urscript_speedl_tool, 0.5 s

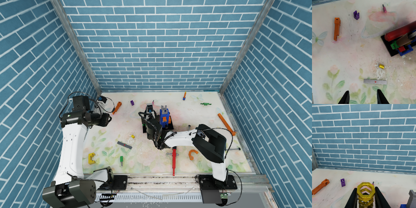R -47 618 483, -13 -3 99, 99 1 13, 22. L -279 600 399, 20 80 57, 96 -5 -27, 37. Camera 861, 0 77 64, 100 1 0

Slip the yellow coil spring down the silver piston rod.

speedl(in_tool([-0.014, -0.013, -0.002, 0.01, -0.01, -0.01]), a=5) # right
rq_move(214) # right
speedl(in_tool([0.000, -0.001, 0.000, 0.01, 0.00, 0.00]), a=5) # left
rq_move(152) # left
